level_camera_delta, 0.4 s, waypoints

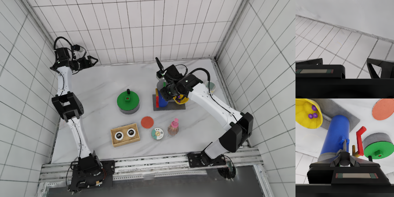R 82 715 451, -24 88 41, -82 5 -57, 23. L -380 757 720, 52 52 67, -82 53 23, 95. Camera 933, -2 86 50, 100 2 0

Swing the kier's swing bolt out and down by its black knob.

R499485490547503505495 L500500500500500500501
